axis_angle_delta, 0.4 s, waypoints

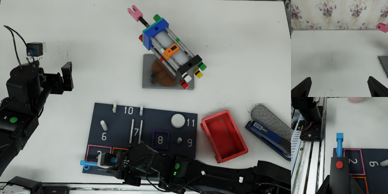R 91 70 84, 7 81 -58, 100 -9 0, 26. L 357 237 207, 87 -10 -47, -8 -99 7, 90. Camera -23 -23 990, 34 0 -94, 1 -100 1

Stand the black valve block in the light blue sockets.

right position: 0.0 0.0 -1.2; rotation: -0.93 0.25 -0.27 0.8; gripper: 0.0
left position: 0.0 0.0 0.0
